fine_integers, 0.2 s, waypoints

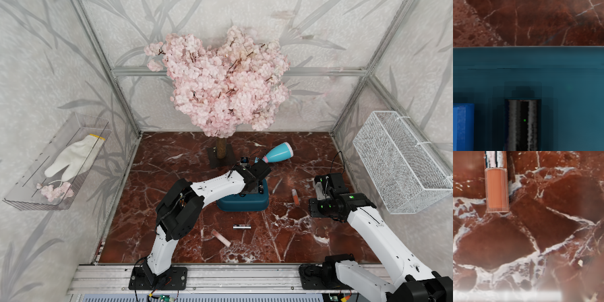R 220 -287 115, 35 -1 -94, -1 -100 0, 38. L 339 -13 85, 46 0 -89, 0 -100 0, 29. Camera -117 60 889, 63 0 -77, 0 -100 0
21975,-28680,11519,30866,-127,5544,3818,33875,-1303,8543,30504,-37,7467,2884

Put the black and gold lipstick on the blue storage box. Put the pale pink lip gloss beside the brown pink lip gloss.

21980,-28680,11521,30861,-155,5565,3834,33773,-1199,9853,30586,-86,7351,2829
